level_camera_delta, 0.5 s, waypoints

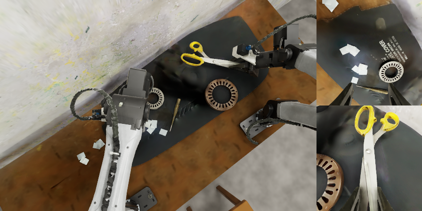R 290 709 292, -71 68 16, 19 -3 98, 27. L -80 623 79, -13 99 8, -1 -9 100, 54. Camera 764, 0 98 18, 100 0 0

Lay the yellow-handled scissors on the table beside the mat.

R400480410495490501473 L510512444492493461501
